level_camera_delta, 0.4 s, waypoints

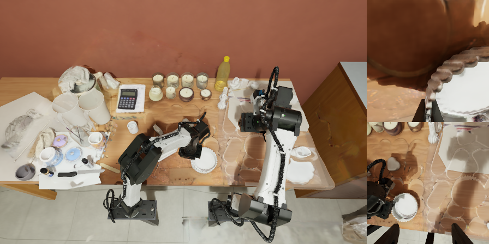R 242 645 380, -14 87 48, 99 14 3, 62. L 33 921 349, 9 100 -4, 97 -10 -21, 7. Camera 948, -1 86 52, 100 1 0

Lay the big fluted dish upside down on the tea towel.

R467513501501486530499 L498435525511502471493
